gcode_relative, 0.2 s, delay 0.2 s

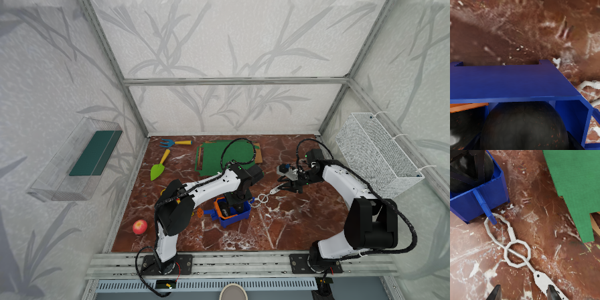R 290 -186 140, 14 72 -68, 98 -19 0, 37. L 234 11 94, 11 1 -99, 36 -93 3, 63. Camera -133 63 882, 65 0 -76, -1 -100 -1

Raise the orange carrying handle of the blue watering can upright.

T2 G91 G1 X0.0 Y0.0 Z0.0 A0.0 B0.0 C0.0 S74.2
